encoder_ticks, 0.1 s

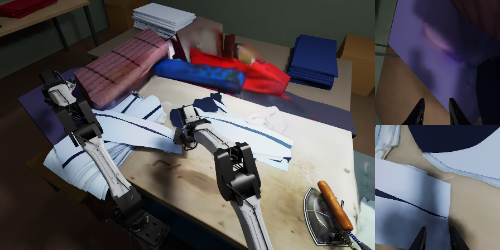R joints 51 143 119 -34 -7 32, 365 265 35, 23 49 -84, 41 -83 -37, 32. L joints 69 144 134 -38 -2 53, 222 827 118, 21 64 -74, 35 -76 -55, 33. Camera -157 -62 775, 61 34 -72, 49 -87 0
2630,3670,3403,1657,1969,2406,32,2837,3682,3570,1613,2027,2656,33

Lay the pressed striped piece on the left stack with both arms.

2623,3580,3352,1631,1965,2400,33,2835,3584,3497,1605,2028,2653,33
